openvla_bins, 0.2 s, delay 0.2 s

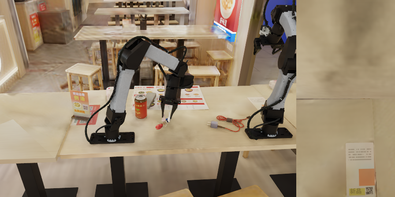R 588 -233 1226, -2 54 84, 100 -3 4, 93. L 89 83 1154, -17 97 18, 98 18 -6, 36. Camera 688, 0 -88 -48

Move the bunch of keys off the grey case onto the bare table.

128 128 128 128 128 128 255 128 131 130 128 128 127 0
